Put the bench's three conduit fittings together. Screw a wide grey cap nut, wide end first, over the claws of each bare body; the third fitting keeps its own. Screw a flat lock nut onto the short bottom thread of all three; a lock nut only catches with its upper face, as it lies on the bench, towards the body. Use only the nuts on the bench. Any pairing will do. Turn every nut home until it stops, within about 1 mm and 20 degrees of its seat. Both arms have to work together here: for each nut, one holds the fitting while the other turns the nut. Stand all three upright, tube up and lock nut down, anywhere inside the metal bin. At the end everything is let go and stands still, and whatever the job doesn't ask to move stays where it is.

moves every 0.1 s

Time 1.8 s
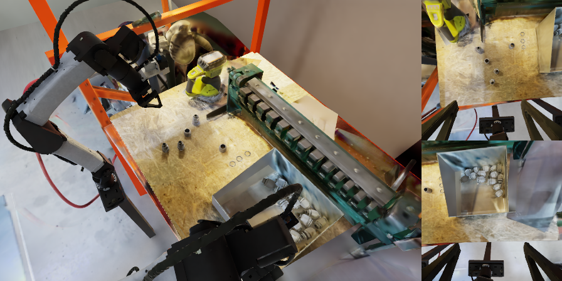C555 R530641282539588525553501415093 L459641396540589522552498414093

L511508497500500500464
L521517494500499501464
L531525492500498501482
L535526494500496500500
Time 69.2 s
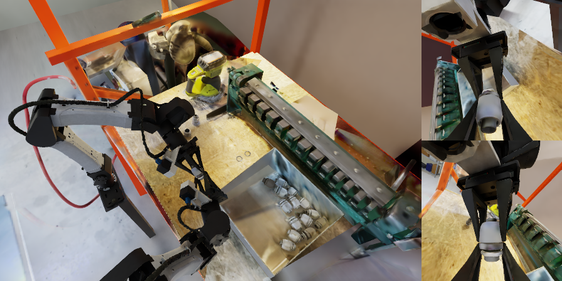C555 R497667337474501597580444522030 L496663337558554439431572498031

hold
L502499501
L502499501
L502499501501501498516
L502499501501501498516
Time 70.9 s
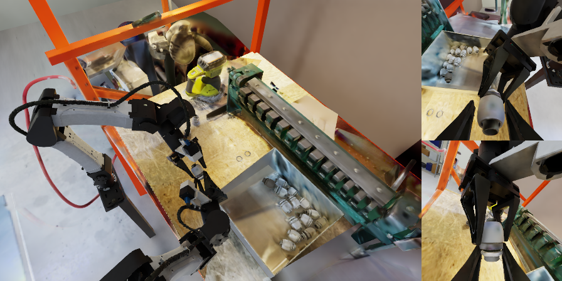C555 R497667337474501597580444522030 L497664338558555439428499430046

L500498500454458548500
L500498500454458548500
L500498500454458548500
L500498500454458547500
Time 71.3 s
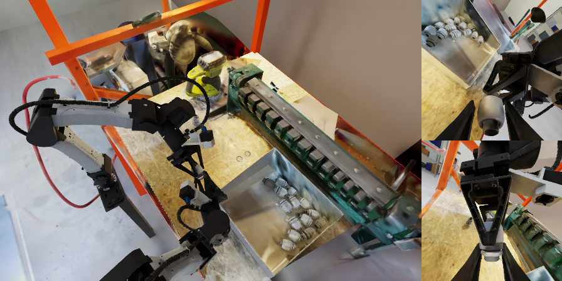C555 R497667337474501597580444522030 L498664338558554439473442423046

L500498500455458547500
L500497500455459547500
L500496501468463529500
L501496502483467513500
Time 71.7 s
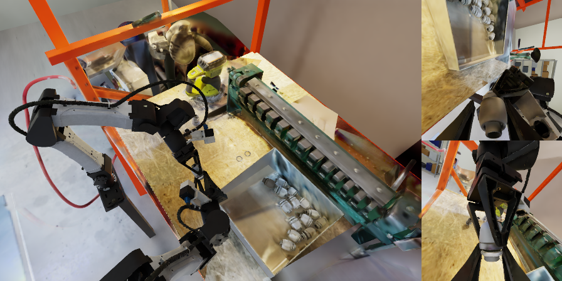C555 R497667337474501597580444522030 L497666338559555441526417450046

L501493503495470499500
L504488507502471492500
R501499499 L509486512505471488500
L511486515507470487500
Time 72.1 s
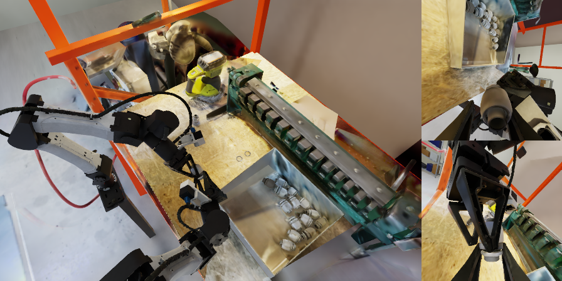C555 R497667337474501597580445522030 L494667336572554456535417456046

L511486516508470486500
L510485518508469485500
L510484518506475487500
L510484519503482490500
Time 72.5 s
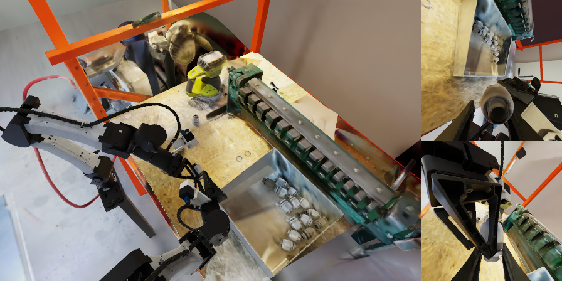C555 R497667337474501597580444522030 L495667336583551475537418456046

L509483517501487492500
L507486515500490493500
L505487511500493494500
L503488508500495495500
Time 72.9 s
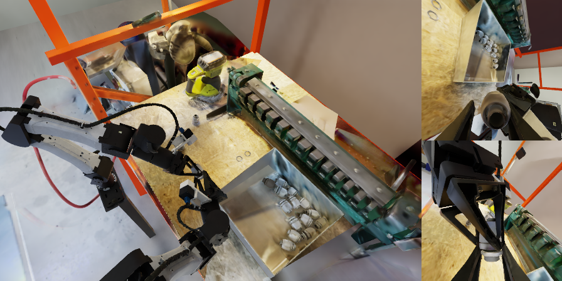C555 R497667337474501597580444522030 L496666339586548482537418458046

L502489506500496495500
L501491504500498496500
L501495502
hold
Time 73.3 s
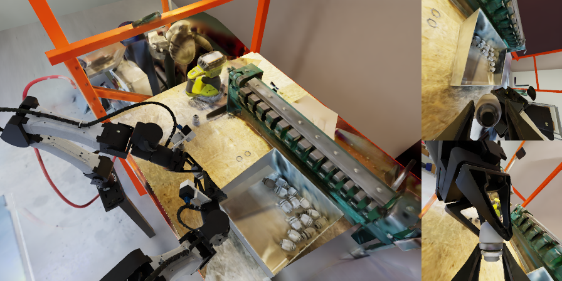C555 R497667337474501597580444522030 L497663340588544484535416459046

hold
L500502500
L500502500
L500502499
L500502498
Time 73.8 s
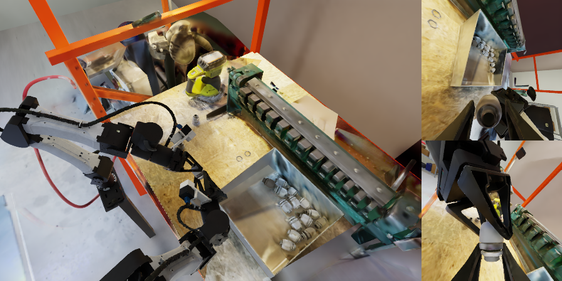C555 R497667337474501597580444522030 L497663340588544485535416459046

L500502498
L500501498
L500501498
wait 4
L500501499500500501460
L500500499500500501460
L500500500500500500470
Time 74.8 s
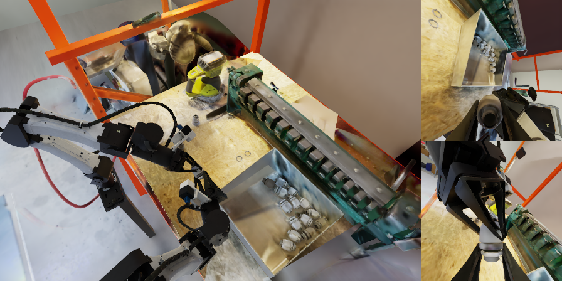C555 R497667337474501597580444522030 L497663340588545485536416459031

L500499500500500500470
L500499500500500500470
R500500500500500500517
R500500500500500500517
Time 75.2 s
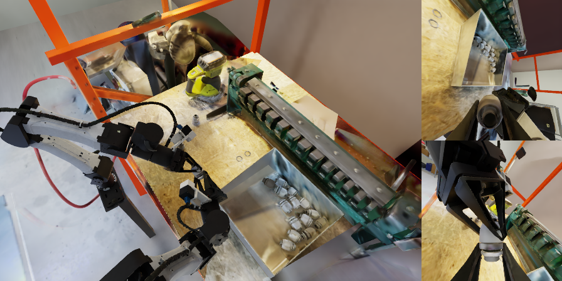C555 R497667337474501597580444522038 L497663340588545485536416459031

R500500500500500500515
hold
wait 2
R503500490
R505501479
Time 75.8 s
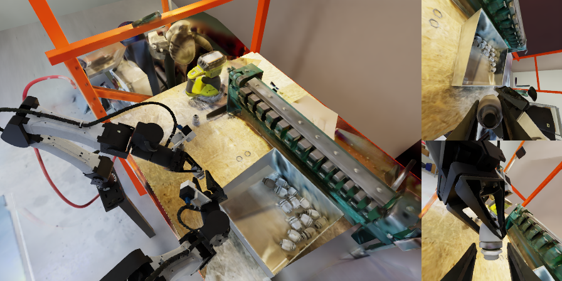C555 R498667336475501597580444521046 L497663340588545485536416459031

R505501467497503498500 L507502499504502501490
R501500460495505497500 L515505498508504503490
R495503458491508495500 L526509496514508504490
R492513458485510496500 L531508495518510504490
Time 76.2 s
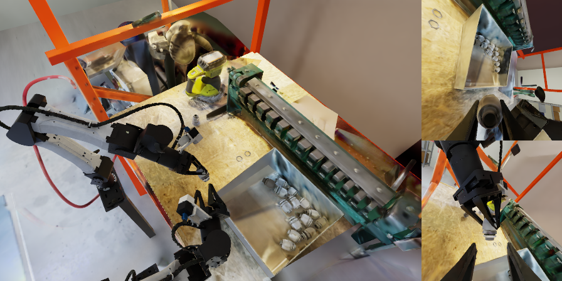C555 R500664323485505599578439514046 L502667340585551485539422451031

R490522458480511499500 L533508494521512504490
R490529456477511502500 L532509494522513504490
R493527468480508504500 L523506496517510503490
R491523467481506505500 L520507497517510503490
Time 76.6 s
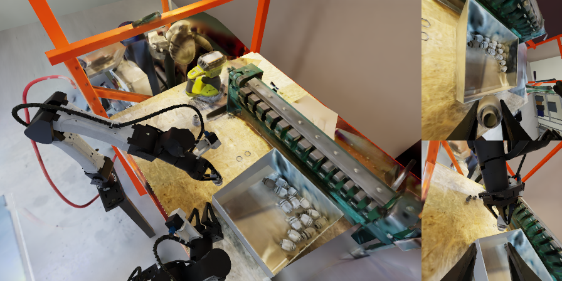C555 R499666312499519598576436513046 L512670338580558485536432436031

R488523464480505505500 L520507498517510503490
R488516463482505502500 L522507498516509503490
R486510475488501502500 L525510497518511505490
R484507488493497502500 L528513497520512506490
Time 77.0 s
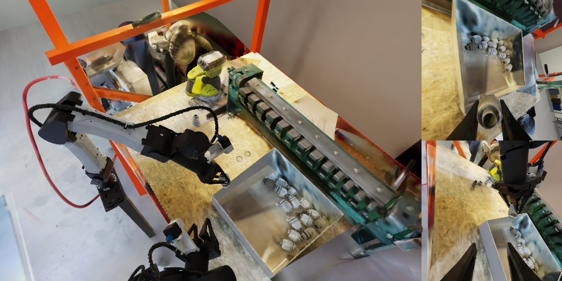C555 R498672301505536593579441518046 L520673337576564485531445423031

R488503496497496502500 L532515497522514507490
R494498498 L531518497522515507490
R498495499 L529519498522516508490
R499494500 L529519497522517509490
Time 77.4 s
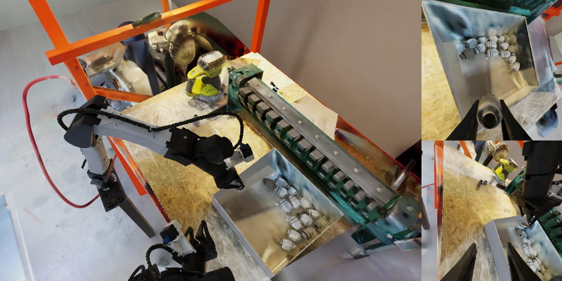C555 R495674301503538592579443522046 L531677335570570486523460411031

R500494500 L529519497522518509490
R499496500 L528521497522518510490
R500497501 L525523497522519511490
R500498501 L525524498521519511490
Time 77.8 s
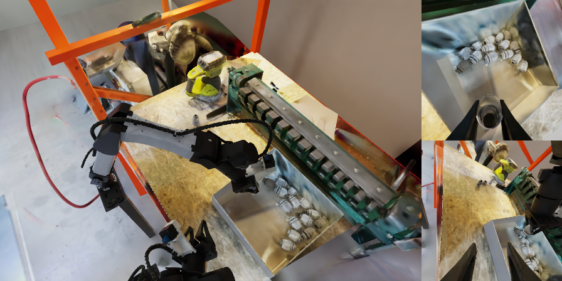C555 R496673300503539592579442522046 L543680333563577488509478403031

L523528498520519511490
L523531498518518512490
L519539498515514511490
L515545498511510509490
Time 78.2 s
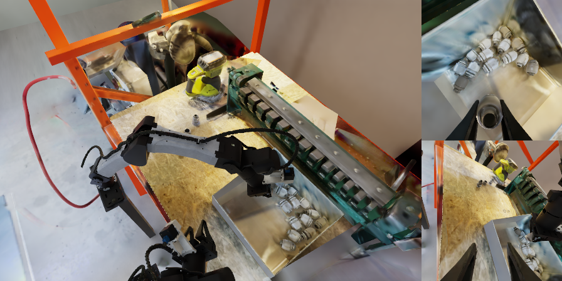C555 R496673300503539592579442522046 L556688332556582490491494401031

L506543499508506508490
L503539500506504506490
L504531500504502503490
L504525500503501501490
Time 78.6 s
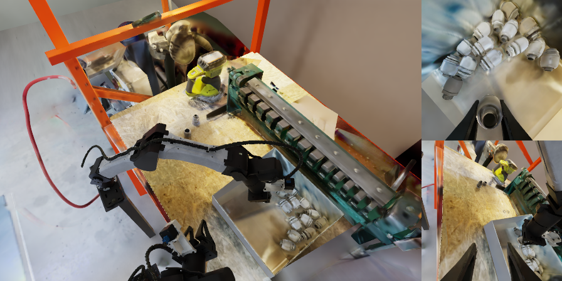C555 R496673301502538593579442522046 L557699332550586491488497401031

L506523500
L504522500
L501524500
L499525501503500502490
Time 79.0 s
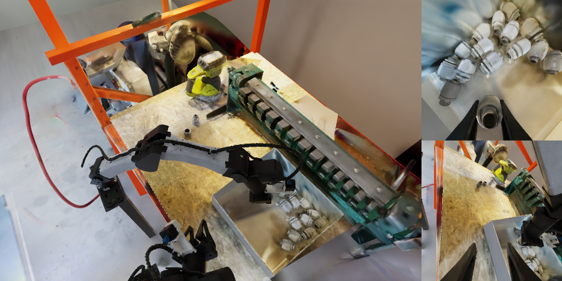C555 R496673301502538593579442521046 L559701331552585491487498401031

L499525501503500502490
L499526500
L498526500
L498526500
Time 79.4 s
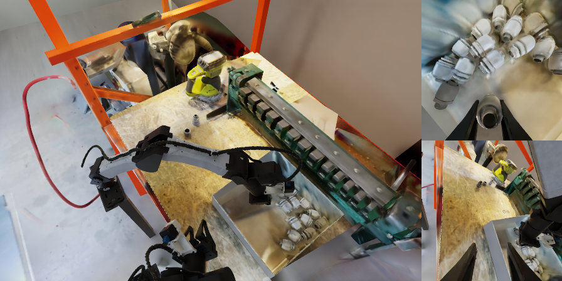C555 R496673301502538593579442521046 L559704331552585492487498401031

L498522500
L498519501
L498517501
L497516501
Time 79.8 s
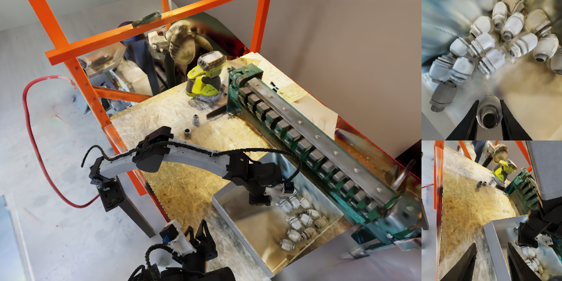C555 R496673301502538593579442521046 L559705331552585492487498401031

L497516501
L497516501
L497514501
L498510500
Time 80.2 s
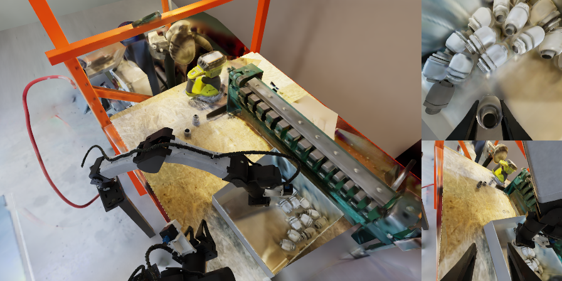C555 R496673301502538593579442521046 L558708332551586493487499401031

L499504500
L499502500
L499502500
L499502500
L499502500
L499502500
L499502500
L499502500
L499502500
L499502500499500500517
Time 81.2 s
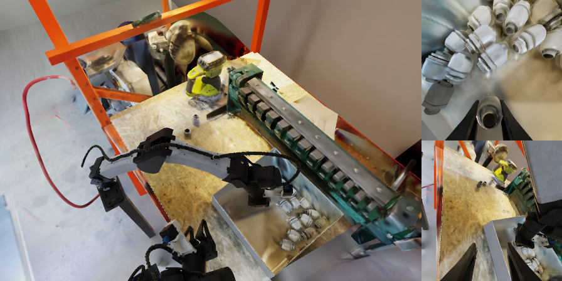C555 R496673301502538593579442521046 L558708331551586493487500401031

L499502500500500500517
L499502500500500500516
L501495500
L503493500
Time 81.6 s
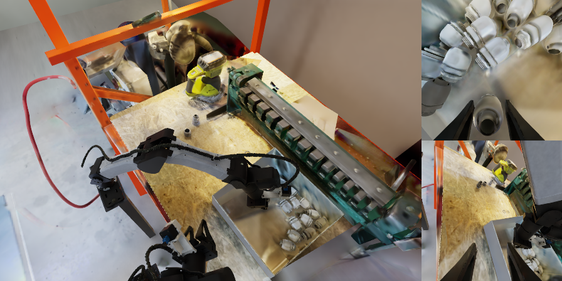C555 R496673301502538593579442521046 L557711332549587494487500401047

L503493500
L500485500
L498476500
L492461501
L487446502
L482427504
L478415505499500496500
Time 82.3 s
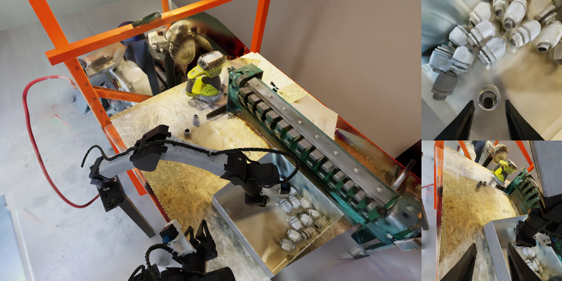C555 R496673301502538593579442521046 L554702332549587494487500401047

L482431504499500497510
L481444515499497499510
L479456526500495501506
L478466538500492503500
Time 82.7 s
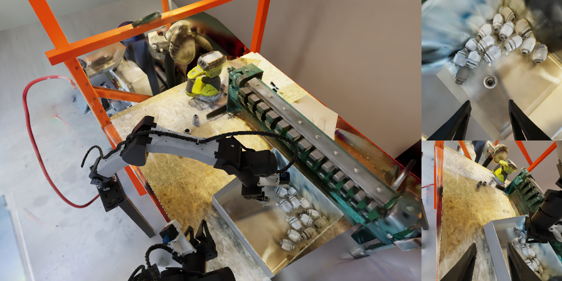C555 R496673301502538593579442521046 L550688334550587494488500401057

L480466549500490501500
L481470551499489500500
L481477550499489501500
L482482547500490501500
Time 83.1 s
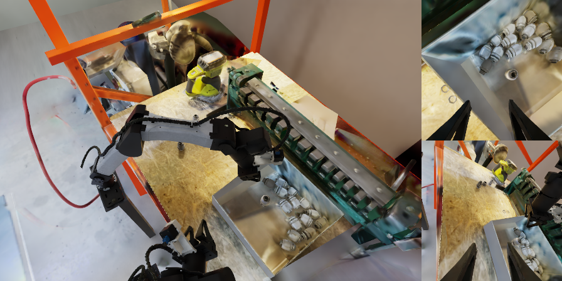C555 R496673301502538593579442521046 L546683350549587500499500400057

L483484545500490501500
L482485546499489501500
L482484547499489501500
L482483547500489500500
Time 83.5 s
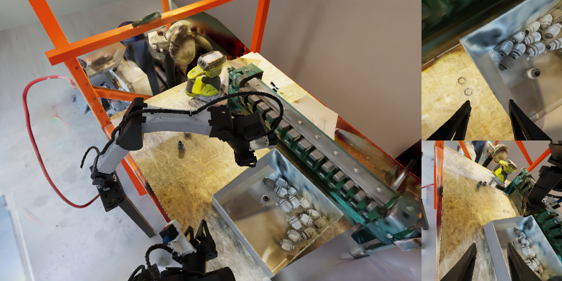C555 R496673301502538593579442521046 L543684364547588504509500400057

L482489545500490500500
L481494544500490500500
L485495536500492499500
L490504526500494498500
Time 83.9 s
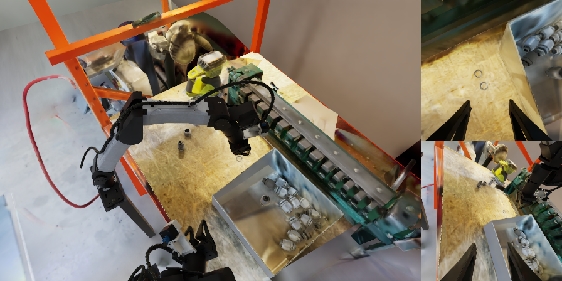C555 R496673301502538593579442521046 L538688377542590508519500402057

L495511518500496496500
L497513511500497496500
L500510509501498495500
L504503508501498493500
